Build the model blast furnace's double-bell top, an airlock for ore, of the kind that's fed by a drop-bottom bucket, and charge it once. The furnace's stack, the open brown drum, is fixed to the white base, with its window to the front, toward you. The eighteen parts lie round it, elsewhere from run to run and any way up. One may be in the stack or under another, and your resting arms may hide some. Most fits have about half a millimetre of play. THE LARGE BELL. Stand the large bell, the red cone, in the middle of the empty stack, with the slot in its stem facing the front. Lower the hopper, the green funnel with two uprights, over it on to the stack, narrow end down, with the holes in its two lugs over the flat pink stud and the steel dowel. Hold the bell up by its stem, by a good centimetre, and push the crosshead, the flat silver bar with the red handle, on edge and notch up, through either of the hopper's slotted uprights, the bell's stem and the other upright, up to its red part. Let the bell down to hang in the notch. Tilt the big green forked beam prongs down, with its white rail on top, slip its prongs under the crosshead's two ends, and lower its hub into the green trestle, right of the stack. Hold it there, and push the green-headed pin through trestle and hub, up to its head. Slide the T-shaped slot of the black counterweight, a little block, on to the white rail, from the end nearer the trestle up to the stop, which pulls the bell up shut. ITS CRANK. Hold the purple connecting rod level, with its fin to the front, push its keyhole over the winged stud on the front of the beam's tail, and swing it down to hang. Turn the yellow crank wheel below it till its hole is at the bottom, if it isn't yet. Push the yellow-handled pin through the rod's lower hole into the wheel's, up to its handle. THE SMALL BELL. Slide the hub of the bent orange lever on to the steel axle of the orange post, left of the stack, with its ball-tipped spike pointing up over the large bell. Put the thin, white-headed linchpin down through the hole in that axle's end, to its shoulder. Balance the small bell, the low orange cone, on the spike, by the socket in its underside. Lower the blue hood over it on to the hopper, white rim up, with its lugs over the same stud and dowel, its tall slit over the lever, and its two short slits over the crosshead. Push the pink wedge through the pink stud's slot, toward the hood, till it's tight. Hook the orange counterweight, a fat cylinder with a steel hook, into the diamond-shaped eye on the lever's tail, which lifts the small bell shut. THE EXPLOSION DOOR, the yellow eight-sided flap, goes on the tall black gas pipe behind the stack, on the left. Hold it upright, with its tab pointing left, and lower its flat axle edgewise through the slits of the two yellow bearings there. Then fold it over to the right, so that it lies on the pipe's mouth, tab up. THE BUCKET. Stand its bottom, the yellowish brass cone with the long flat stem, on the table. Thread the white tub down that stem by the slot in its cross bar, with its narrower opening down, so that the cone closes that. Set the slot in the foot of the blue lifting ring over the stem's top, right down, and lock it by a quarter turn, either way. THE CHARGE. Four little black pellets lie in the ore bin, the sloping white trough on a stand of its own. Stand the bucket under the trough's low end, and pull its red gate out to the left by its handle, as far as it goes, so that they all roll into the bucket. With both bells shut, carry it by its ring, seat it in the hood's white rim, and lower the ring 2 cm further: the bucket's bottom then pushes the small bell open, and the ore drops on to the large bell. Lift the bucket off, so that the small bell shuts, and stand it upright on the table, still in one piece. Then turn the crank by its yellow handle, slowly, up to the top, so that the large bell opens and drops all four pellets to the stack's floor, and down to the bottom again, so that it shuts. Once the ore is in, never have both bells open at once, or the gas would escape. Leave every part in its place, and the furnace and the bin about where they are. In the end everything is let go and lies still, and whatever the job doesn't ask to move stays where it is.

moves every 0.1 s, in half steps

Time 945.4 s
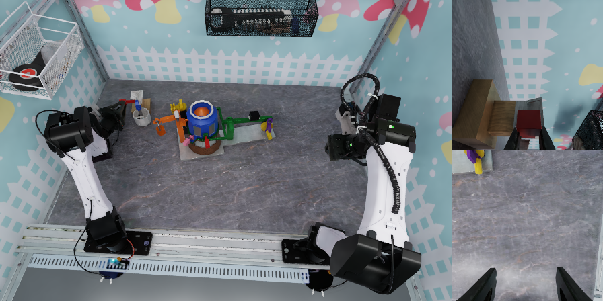C557 R576659355497586550600499508054 L400697433531500595500400500018

L490500503
L490500503
L488500503
L488500503
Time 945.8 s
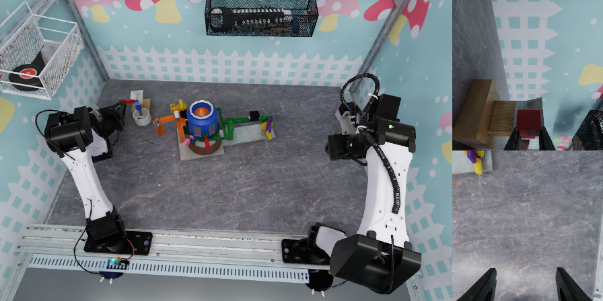C557 R576659355497586550600499508054 L400697433531500595500400500018

L490500503
L490500503
L488500503
L488500503
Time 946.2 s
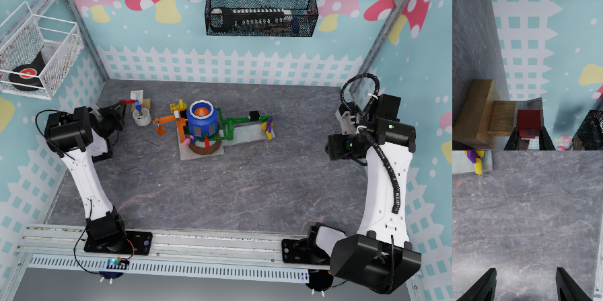C557 R576659355497586550600499508054 L400697433531500595500400500018

L490500503
L490500503
L488500503
L494500500
L500500500
L498500500500500500528
L498500500500500500528
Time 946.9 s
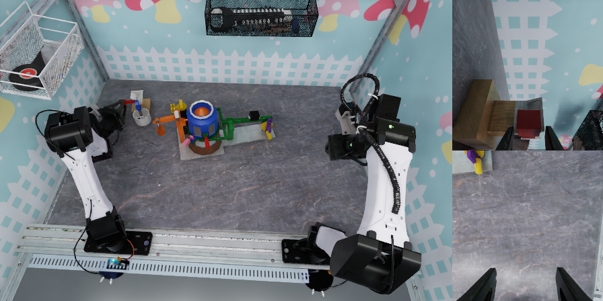C557 R576659355497586550600499508054 L400697433531500595500400500036

L498500500500500500517
hold
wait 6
L495494474
L489488447500500504500
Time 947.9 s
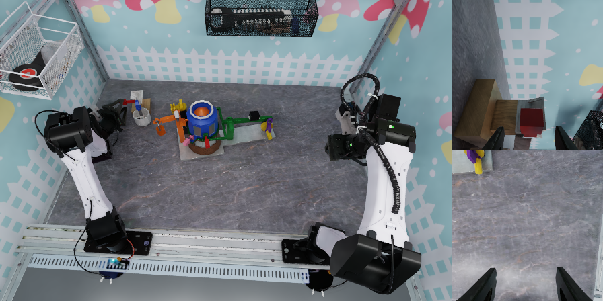C557 R576659355497586550600499508054 L399698431531502595500400502045

L502476434497500518500
L521450439502502536500
L543436451503504550495
L552450457499504554495
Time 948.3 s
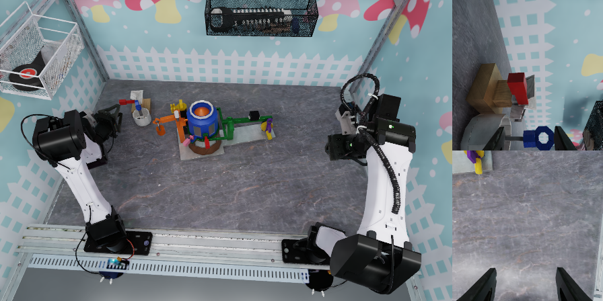C557 R576659355497586550600499508054 L401692420530507595514401503042

L556474461491502555492
L552490461487500555492
L538500468485498555493
L531504474483496555500
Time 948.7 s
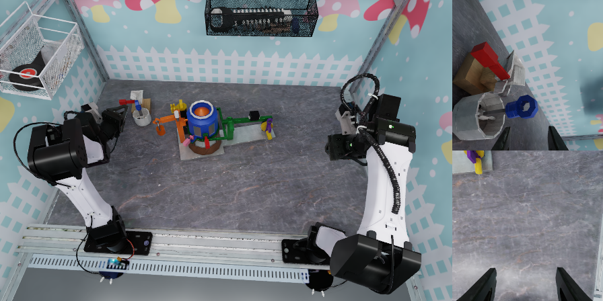C557 R576659355497586550600499508054 L409686414529517594540408504033

L523510483483496555500
L519516487481494555500
L514518491481494555500
L510514495481494557500
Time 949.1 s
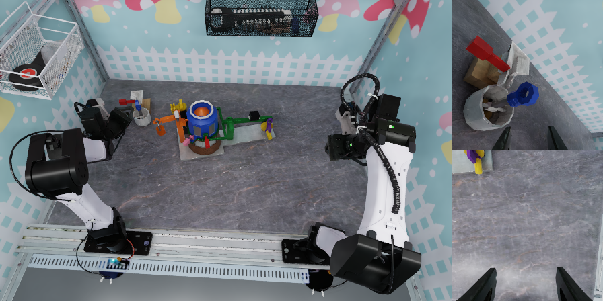C557 R576659355497586550600499508054 L412686412523530593562422510032

L504504502485494559500
L502492508489496559500
L501486510491496559500
L501486510491496559500
